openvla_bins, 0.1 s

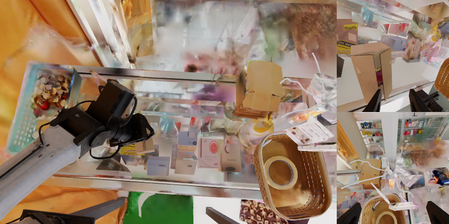R 372 58 424, 10 -65 75, 99 11 -5, 95. L -66 61 658, 48 19 86, 86 -27 -43, 41. Camera 739, 0 -28 -96

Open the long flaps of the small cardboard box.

128 128 128 128 128 128 255 128 128 130 128 128 128 111
